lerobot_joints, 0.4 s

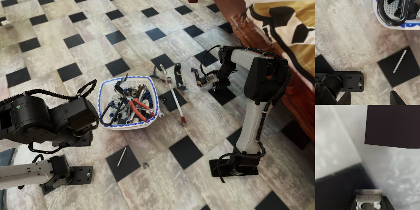R joints -4 130 100 -62 0 -101, 426 -377 14, -3 0 -100, 99 12 -3, 29. L joints -61 61 65 -89 -10 -61, 98 230 195, 20 1 -98, 0 -100 -1, 45. Camera -80 1 715, 50 -5 -87, -5 -100 3
{"right_j1.pos": -3.6, "right_j2.pos": 130.4, "right_j3.pos": 100.4, "right_j4.pos": -61.5, "right_j5.pos": -0.1, "right_j6.pos": -100.8, "right_grip.pos": 31, "left_j1.pos": -61.4, "left_j2.pos": 60.9, "left_j3.pos": 64.9, "left_j4.pos": -89.3, "left_j5.pos": -10.1, "left_j6.pos": -61.2, "left_grip.pos": 48}

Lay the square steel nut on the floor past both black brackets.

{"right_j1.pos": -3.7, "right_j2.pos": 129.3, "right_j3.pos": 102.1, "right_j4.pos": -63.8, "right_j5.pos": -0.3, "right_j6.pos": -100.9, "right_grip.pos": 51, "left_j1.pos": -61.4, "left_j2.pos": 60.9, "left_j3.pos": 64.9, "left_j4.pos": -89.3, "left_j5.pos": -10.1, "left_j6.pos": -61.2, "left_grip.pos": 49}
